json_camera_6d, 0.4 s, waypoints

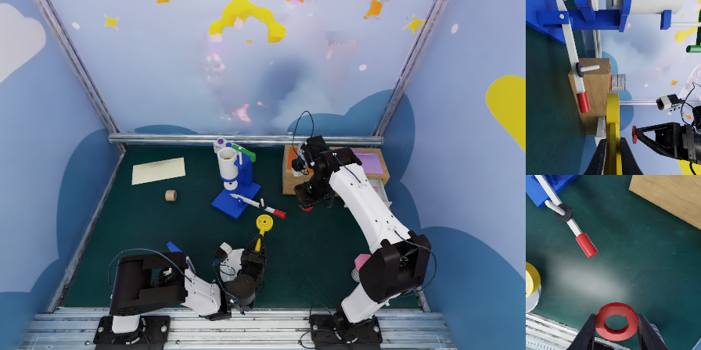R 136 83 793, -12 47 87, 91 -30 28, 39. L -10 195 780, 23 -75 62, 2 -64 -77, 13. Camera 880, 2 -63 -77
{"right": {"position": [0.136, 0.083, 0.793], "rotation": [-0.393, -0.831, 0.393, 0.912, -0.296, 0.285], "gripper": 0.039}, "left": {"position": [-0.010, 0.195, 0.780], "rotation": [-0.974, -0.185, 0.129, 0.019, -0.636, -0.771], "gripper": 0.013}}

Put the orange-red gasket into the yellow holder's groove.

{"right": {"position": [0.032, 0.099, 0.770], "rotation": [-0.552, -0.740, 0.386, 0.826, -0.422, 0.373], "gripper": 0.034}, "left": {"position": [-0.010, 0.195, 0.780], "rotation": [-0.974, -0.186, 0.129, 0.019, -0.636, -0.772], "gripper": 0.000}}
